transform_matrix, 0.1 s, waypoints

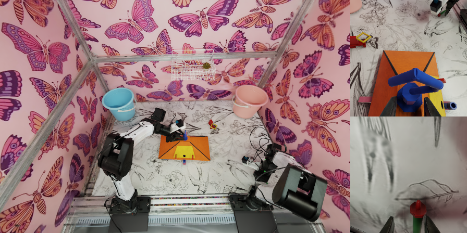R 121 -392 18, -9 -5 -100, 72 -70 -3, 32. L 315 29 153, -5 -86 -51, -100 4 3, 29. Camera -118 65 872, 63 0 -78, -2 -100 -2
right matrix: 0.692 0.717 -0.086 0.121 0.716 -0.696 -0.046 -0.392 -0.093 -0.029 -0.995 0.018; gripper: 0.032
left matrix: 0.008 -0.999 -0.053 0.315 -0.507 0.042 -0.861 0.029 0.862 0.034 -0.506 0.153; gripper: 0.029

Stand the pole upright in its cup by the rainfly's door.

right matrix: 0.688 0.723 -0.062 0.128 0.721 -0.691 -0.058 -0.396 -0.085 -0.004 -0.996 0.018
left matrix: -0.033 -0.998 -0.059 0.313 -0.499 0.067 -0.864 0.041 0.866 0.001 -0.500 0.167; gripper: 0.030
